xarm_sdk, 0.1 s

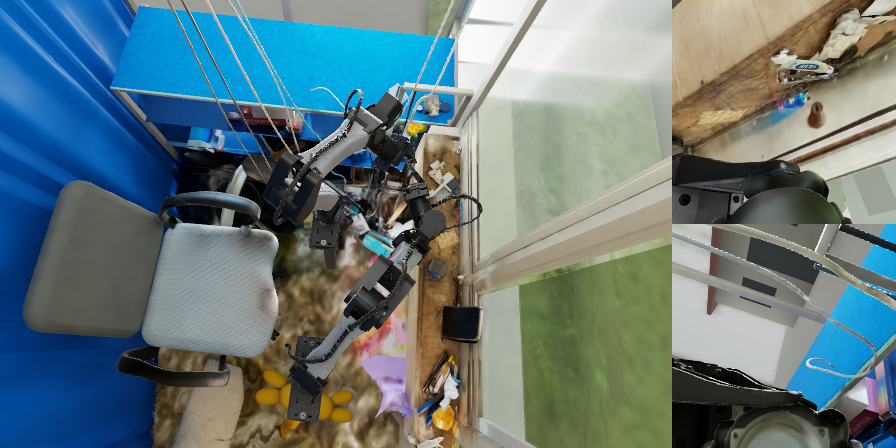R 220 337 409, -32 95 5, 29 15 -94, 58. L 213 345 412, 70 -16 -70, 48 83 29, 48. Camera 63 -113 1335, -3 29 -96, 99 11 0
right.set_servo_cartesian([220.0, 337.3, 408.9, -86.8, -18.9, 17.7])
right.set_gripper_position(527)
left.set_servo_cartesian([213.5, 344.6, 411.7, 157.3, 41.0, 134.9])
left.set_gripper_position(442)

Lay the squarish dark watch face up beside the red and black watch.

right.set_servo_cartesian([220.0, 337.2, 411.3, -86.2, -19.6, 17.5])
right.set_gripper_position(812)
left.set_servo_cartesian([213.0, 345.8, 410.7, 157.2, 40.4, 134.9])
left.set_gripper_position(44)
